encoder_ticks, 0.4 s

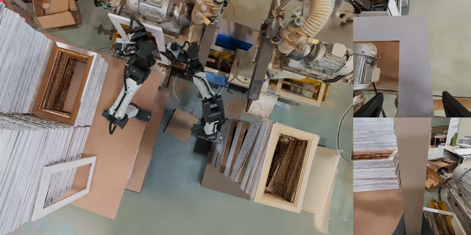R joints 34 113 78 25 -54 -5, 364 161 263, 3 99 -10, 100 -4 -4, 12. L joints -15 75 86 -20 -51 -98, 377 279 467, 81 58 -9, 6 8 100, 81. Camera 5 10 1349, 3 -2 -100, 28 -96 3
2433,3332,2936,2335,1433,1988,12,1875,2896,3030,1816,1471,930,81

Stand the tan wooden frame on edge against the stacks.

2433,3332,2936,2335,1433,1988,0,1873,2897,3028,1828,1469,932,41
